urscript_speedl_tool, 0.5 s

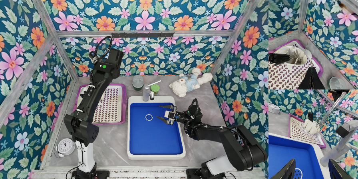R 139 716 411, -93 7 35, 26 -54 80, 60. L -187 547 587, -51 52 69, 66 -28 70, 2. Camera 892, -1 78 63, 100 1 0

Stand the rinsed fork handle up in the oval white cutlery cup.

speedl(in_tool([0.000, 0.000, 0.000, 0.00, 0.00, 0.00]), a=5) # right
rq_move(92) # right
speedl(in_tool([0.000, 0.005, 0.027, 0.10, 0.01, -0.01]), a=5) # left
rq_move(254) # left
